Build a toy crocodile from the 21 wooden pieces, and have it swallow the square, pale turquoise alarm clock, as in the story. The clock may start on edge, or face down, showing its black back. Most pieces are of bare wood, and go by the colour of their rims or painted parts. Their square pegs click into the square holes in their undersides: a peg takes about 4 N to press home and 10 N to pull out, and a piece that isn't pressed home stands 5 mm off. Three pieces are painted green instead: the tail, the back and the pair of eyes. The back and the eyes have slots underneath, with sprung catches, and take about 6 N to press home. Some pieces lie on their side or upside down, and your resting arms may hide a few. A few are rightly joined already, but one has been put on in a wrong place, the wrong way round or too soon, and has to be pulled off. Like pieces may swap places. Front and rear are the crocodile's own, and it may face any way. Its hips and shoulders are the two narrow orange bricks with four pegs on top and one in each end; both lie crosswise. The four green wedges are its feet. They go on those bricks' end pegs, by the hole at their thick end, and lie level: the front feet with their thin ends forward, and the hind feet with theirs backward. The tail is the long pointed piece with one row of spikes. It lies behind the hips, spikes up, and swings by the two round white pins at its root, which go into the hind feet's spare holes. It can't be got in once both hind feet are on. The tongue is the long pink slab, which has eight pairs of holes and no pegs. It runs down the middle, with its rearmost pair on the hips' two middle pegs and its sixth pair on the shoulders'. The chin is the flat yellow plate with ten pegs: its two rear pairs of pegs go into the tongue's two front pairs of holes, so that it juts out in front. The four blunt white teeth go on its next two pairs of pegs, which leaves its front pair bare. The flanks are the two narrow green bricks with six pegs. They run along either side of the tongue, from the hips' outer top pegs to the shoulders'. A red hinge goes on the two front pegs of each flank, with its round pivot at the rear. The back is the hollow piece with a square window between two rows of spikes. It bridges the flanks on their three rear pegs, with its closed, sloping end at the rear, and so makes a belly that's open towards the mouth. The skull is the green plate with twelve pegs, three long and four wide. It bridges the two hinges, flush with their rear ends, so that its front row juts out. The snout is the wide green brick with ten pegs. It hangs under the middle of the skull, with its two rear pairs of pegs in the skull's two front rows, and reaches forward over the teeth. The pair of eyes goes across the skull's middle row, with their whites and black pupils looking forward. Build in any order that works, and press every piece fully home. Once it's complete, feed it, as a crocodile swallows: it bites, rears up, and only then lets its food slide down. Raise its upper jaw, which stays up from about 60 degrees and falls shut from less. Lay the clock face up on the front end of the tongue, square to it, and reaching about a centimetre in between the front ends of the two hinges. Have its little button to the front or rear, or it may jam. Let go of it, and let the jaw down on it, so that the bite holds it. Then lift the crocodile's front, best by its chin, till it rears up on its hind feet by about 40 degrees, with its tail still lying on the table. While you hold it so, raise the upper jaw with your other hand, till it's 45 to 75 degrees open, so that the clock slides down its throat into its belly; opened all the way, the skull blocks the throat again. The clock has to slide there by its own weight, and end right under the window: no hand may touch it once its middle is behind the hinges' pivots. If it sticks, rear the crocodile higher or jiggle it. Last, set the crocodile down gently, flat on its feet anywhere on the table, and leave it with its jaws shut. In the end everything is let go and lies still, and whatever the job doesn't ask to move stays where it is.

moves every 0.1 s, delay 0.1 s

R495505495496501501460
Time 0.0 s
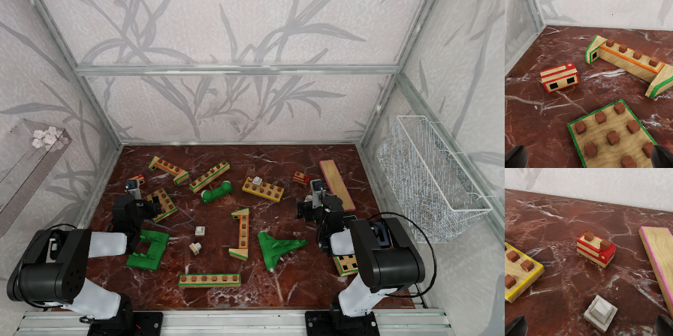C550 R552699380488540591599493516093 L400698380482543588598503519094

R491510490492501501460
R477514478484502504477
R464513469478503507500
R451509462472505509500
R447508459466509509500
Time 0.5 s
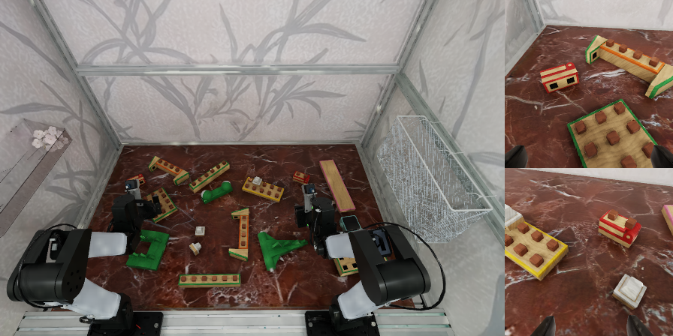C550 R542702374484552584598499519052 L400698380482543588598503519094

R446509457464513505500
R449511453463516500500
R452512452467518494500
R455514453471519489500
R458513456479518487500
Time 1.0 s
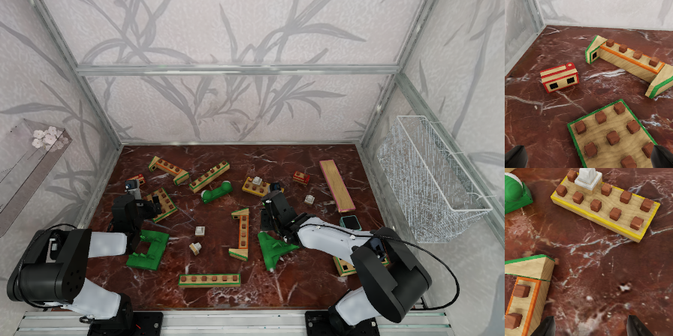C550 R510699361482577561598512514052 L400698380482543588598503519094

R461509461486517486500
R471508471492515489500
R477508481496513492500
R494511492499511494500
R505511500500509495500
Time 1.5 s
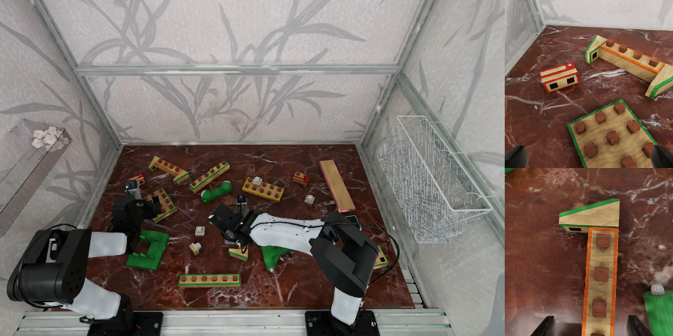C550 R489703348494587549600505504052 L400698380482543588598503519094

R510507503501506495500
R509502504501504496500
R508501503501504496500
R508501503501503496500
R508501503501503496500
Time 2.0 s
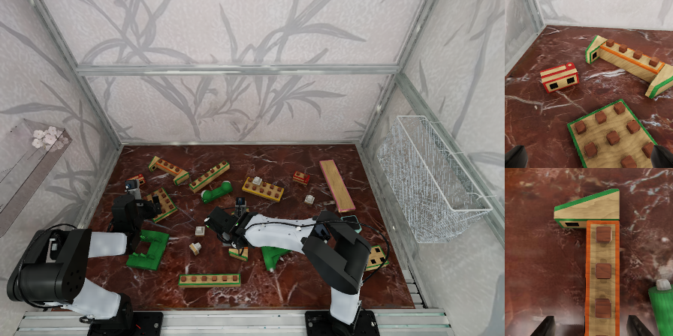C550 R489705348497587549600503500052 L400698380482543588598503519094

R507500503501503496500
R506500503501503497500
R504499503
R503499502
hold
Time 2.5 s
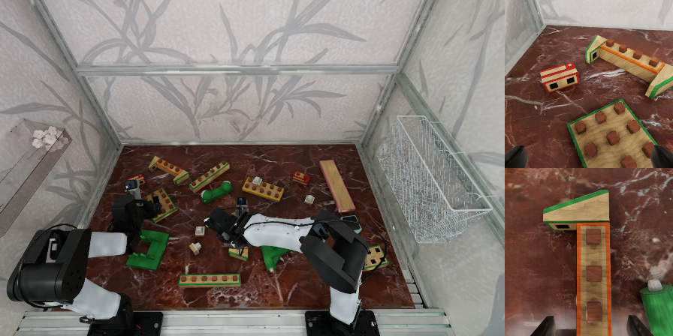C550 R491706348501587550600500497052 L400698380482543588598503519094

hold
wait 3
R499504503
R499509506
R500517510
R499521511
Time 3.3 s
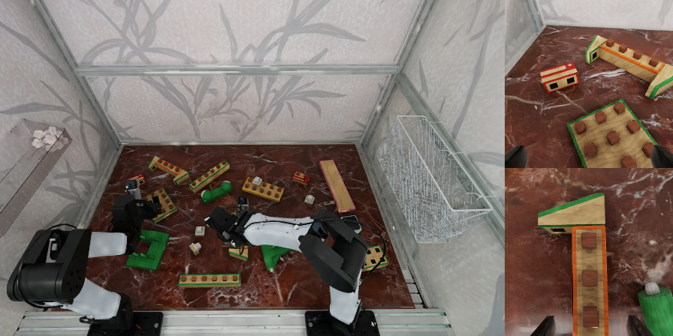C550 R491707350502587550600500496052 L400698380482543588598503519094

R499522509
R499518504500497500500
R500516502499496499500
R500515501499496499500
R500516501499497499500
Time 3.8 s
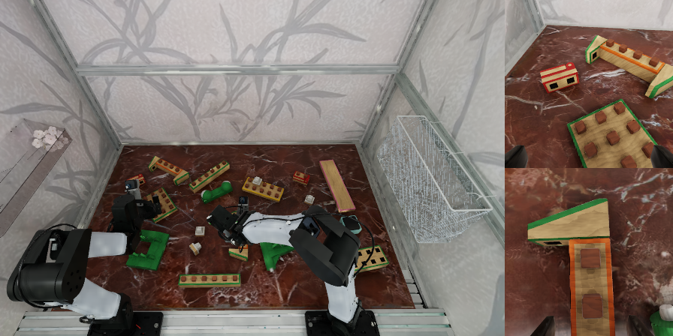C550 R491712354502586551600500495052 L400698380482543588598503519094

R501516500499497499500
R501514498498497499500
R502514498498497499500
R502514498498497499500
R502513497498497499500
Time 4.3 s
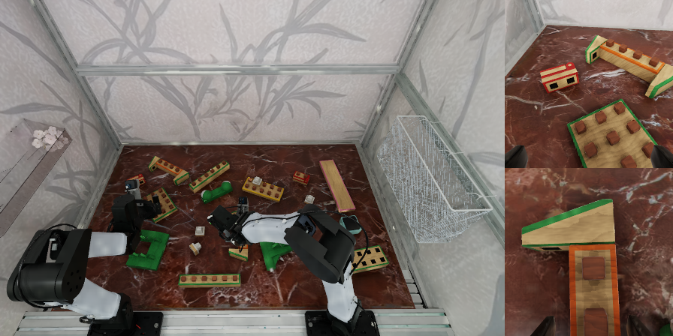C550 R491715355502586551600500495052 L400698380482543588598503519094

R502512496498497499500
R502510495498497499500
R502509495498497499500
R502509495498497499500
R503509495498497499500
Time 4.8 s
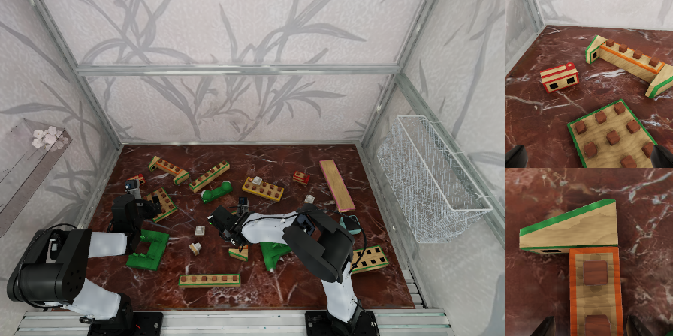C550 R491716356502586552600501495052 L400698380482543588598503519094

R502507495498498499460
R500504497498498500460
R498501499499499501466
R499501499499499500470
R499501498499500500470
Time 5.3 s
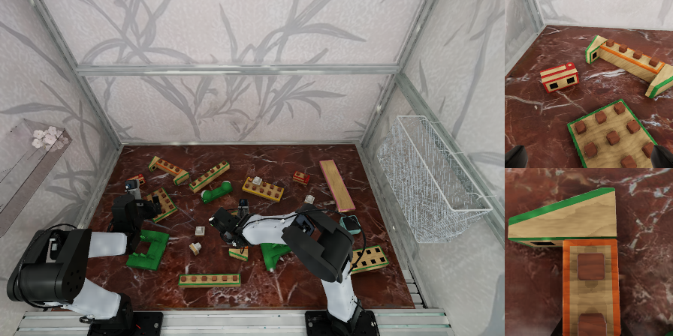C550 R491717355502586551600499497031 L400698380482543588598503519094

R499500498499500500470
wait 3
R501498498 L507500496499503499488
R502496497 L515500493497507499488
R502488495497499499490 L531493485496516498493
R502481493495499499490 L546484480497524497500
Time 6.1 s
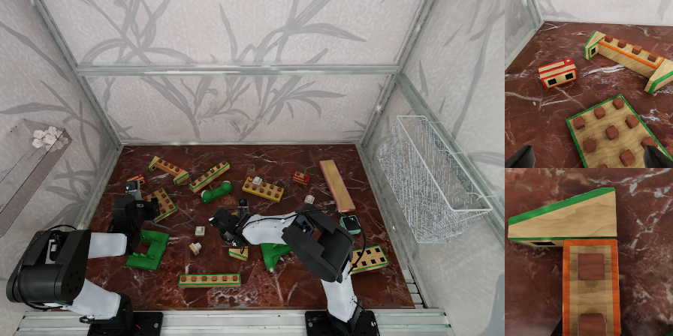C550 R491717355502586551600499497031 L401699378484545588599503516083

R503469492488486498490 L556476475498533497500
R503459492483473497490 L560477473497538497500
R503452495481462498490 L560482471497541498500
R500448498483455501490 L561485470497542498500
R498450498487450505490 L559482471499543498500
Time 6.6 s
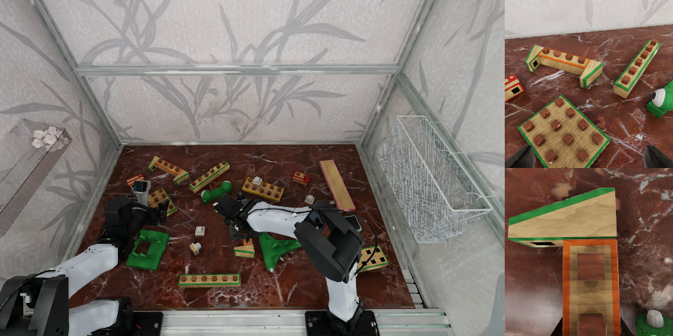C550 R493710353496595532598498519031 L419688370519544588598499479083

R499454495489447508490 L558476473501544497500
R499455494493445512490 L556469475504544496500
R497454495496445516490 L554466475506543495500
R495451496501445521490 L553466472507542495500
R494449496505446525490 L553466471507542494500
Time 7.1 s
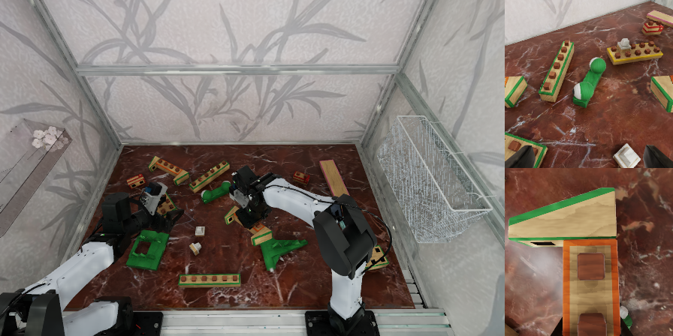C550 R495699354475597506571514569031 L437682361560543568577495436083

R494448495510448528490 L555466470508542493500
R494446495514449531490 L555467469508541492500
R495445496518454532490 L555467469508538492500
R495444497520458532490 L554465470509535492500
R496448498521465528490 L549471477508528493500
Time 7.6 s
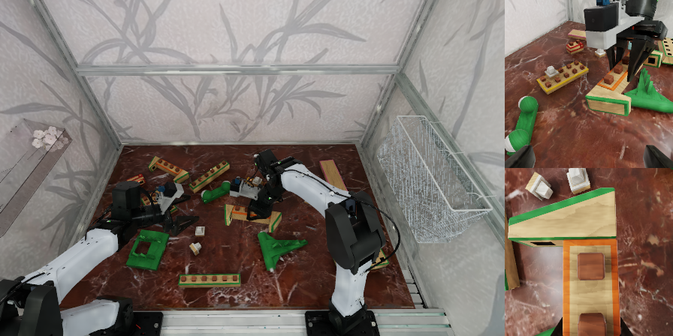C550 R496689355449585491518522596031 L457672352587533536539496408083

R496452499520471524490 L543478483506521494500
R496458497517479520490 L531486491504513496500
R496462496513484516490 L523488498504507496500
R496467495510490512490 L513486502504503496500
R495470496507494509490 L508486504504502497500
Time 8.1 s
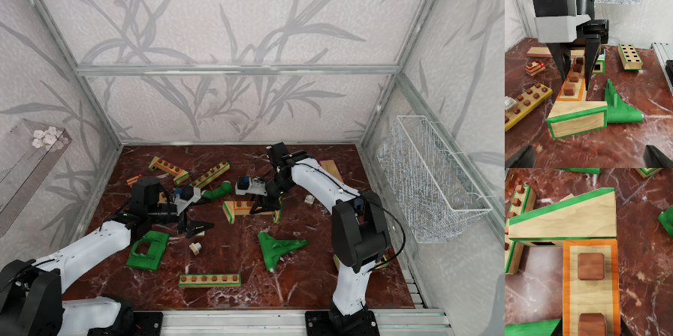C550 R497682356435575487488507599031 L471669346594529517518497402083

R496473496505496508490 L505488504503501498500
R496474497504498507490 L504489503503501498500
R497475497504498507490 L504489503503501498500
R497475498504499506490 L504489503503501498500
R498478498504499505490 L503490502
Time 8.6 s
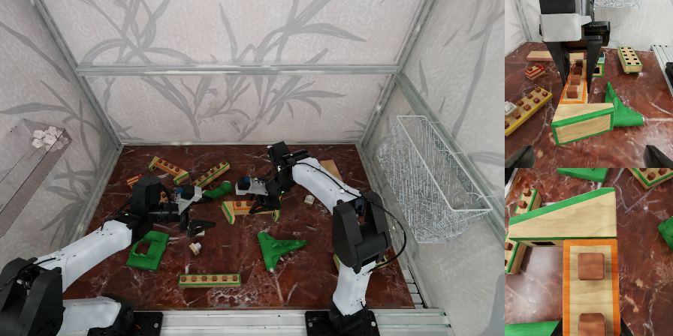C550 R496679356433573486484504599031 L471668347595527517518499402083

R498485499502500504490 L502493501
R499494499 L501497500
hold
R500504500
R500504501
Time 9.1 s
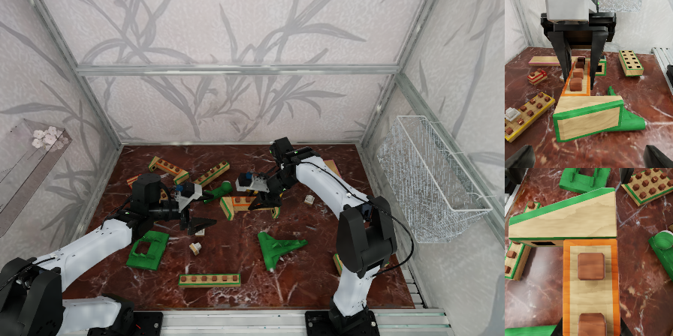C550 R496673355430570488483500599031 L472666347595526517517500402083

R500504501
R500504501
R500504501
R500504501
R500504501
R500504500
R500504500
R501504500 L504501501
R501504500 L508502501
R500503500 L514503502499499500500
R501502500 L515503505
R501501499 L513502508500496500500
R501501499 L507501509501495500500
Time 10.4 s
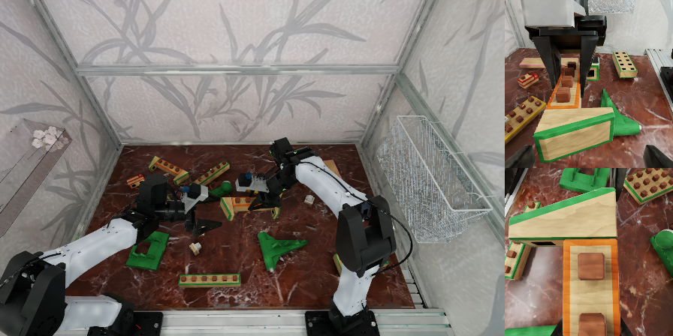C550 R496674355430570488483501599031 L477667346596526513514498401083

R501501500 L506500509501495500500
L506500508501495500500
L507502507501495501500
L507502508501495501500
L504501508501496501500
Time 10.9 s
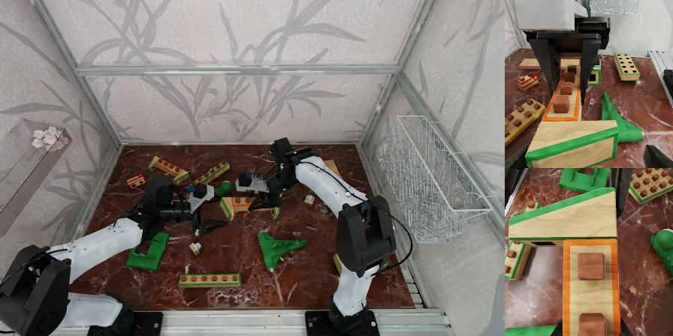C550 R496674355430570488483501599031 L480667347596525514515498401083

L503501508501496501500
L503500508501496501500
L502500506501496500500
L501501506501496500500
L499501506501496500500
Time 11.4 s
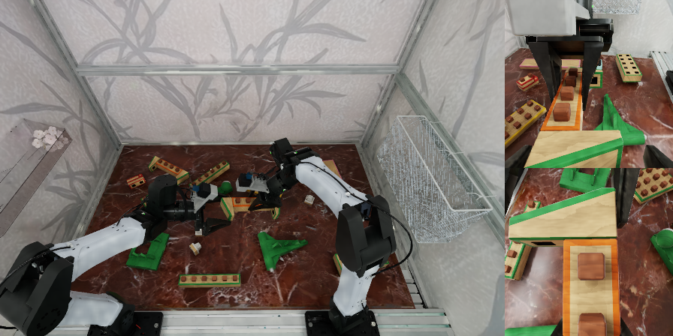C550 R496674355430570487483501599031 L482667347596526515516498401083

L499502505501497501500
L499503504500497501500
L499504504500497501500
L499503503
L499503502
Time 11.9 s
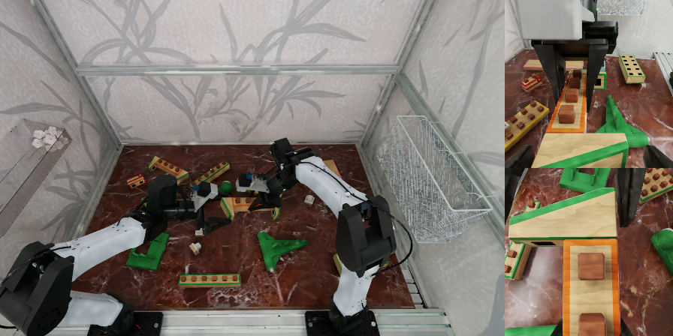C550 R496674355430570487483501599031 L482667348595525517518499402083

L499503501
L499503500
L499503499
L499502498
L499502498
L499502499
L499502499
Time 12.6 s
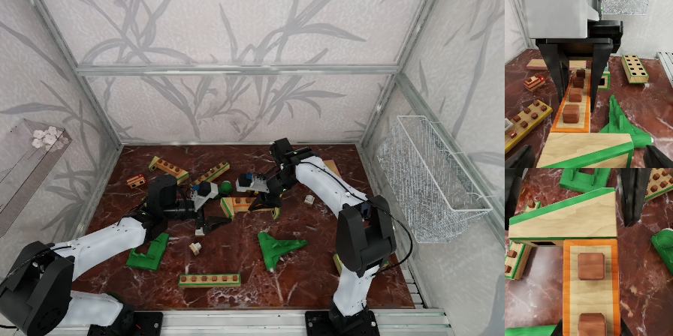C550 R496674355430570487483501599031 L482667349595525519519499402083

hold
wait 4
L502501500
L505503500
L506505501499501499500
L508507502
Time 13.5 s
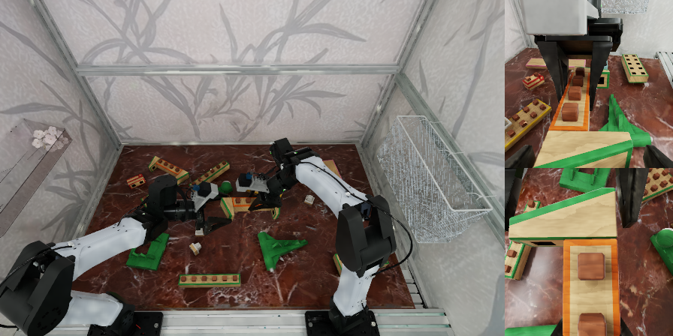C550 R496674355430571488483501599031 L483668349595526518519499402083

L507505502
L506502501
L505500500
L504500501
L503501501
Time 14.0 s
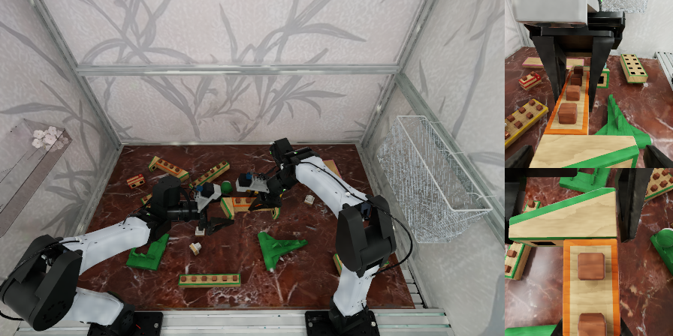C550 R496674355430571488483501599031 L484670349595525517518497402083

L503501501500500500460
L502500501500500500460
L502500501500500500460
L502500500500500500460
L502500500500500500460
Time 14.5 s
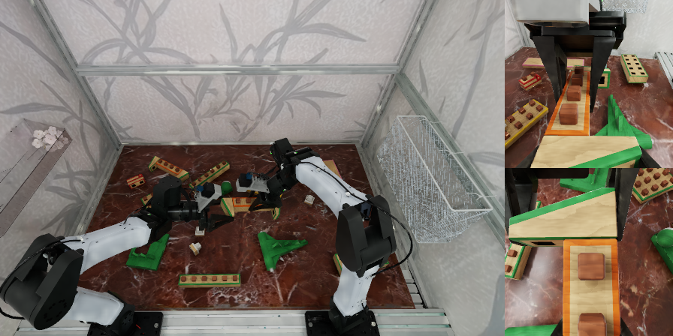C550 R496675355430571487483501599031 L484670349595525517518498402063

L502500500500500500460
hold
hold
hold
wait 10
R507505502500501496490 L494496506501497499490
